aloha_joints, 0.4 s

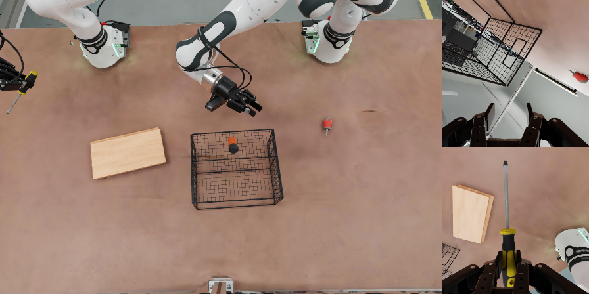R joints 23 -27 -40 -132 3 95 46, 356 -587 332, -19 37 -91, -84 -53 -5, 24. L joints -55 50 -23 -95 73 61 -5, 386 150 168, 63 77 -6, -68 51 -53, 52. Camera 858 30 1040, -36 -1 -93, 1 100 -2
[-0.956, 0.873, -0.409, -1.663, 1.271, 1.071, -0.087, 0.59, 0.410, -0.476, -0.698, -2.310, 0.056, 1.664, 0.801, 0.27]

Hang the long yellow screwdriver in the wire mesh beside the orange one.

[-0.871, 0.783, -0.444, -1.738, 1.157, 1.145, -0.215, 0.58, 0.483, -0.428, -0.684, -2.185, 0.207, 1.560, 0.865, 0.00]
